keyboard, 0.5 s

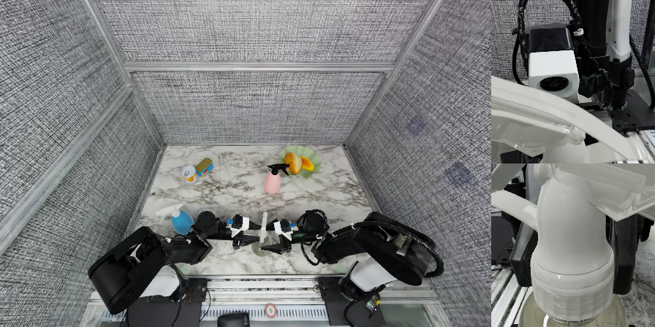R 64 667 199, -99 9 -8, -8 1 100, 61. L 51 613 199, 100 -2 -7, -7 3 -100, 30. Camera 796, 0 77 64, 100 0 0

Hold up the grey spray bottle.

R> x41 L> s1 x30
